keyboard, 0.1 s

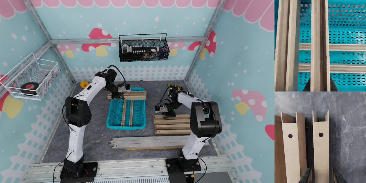R 210 750 410, -32 95 -4, -3 3 100, 31. L -101 655 510, 54 84 1, 2 0 -100, 19. Camera 795, 0 76 66, 100 -1 0

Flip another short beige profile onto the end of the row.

R> a5 r10 w4 k1 e2 j2 L> r5 s1 k1 q2 l2 x19
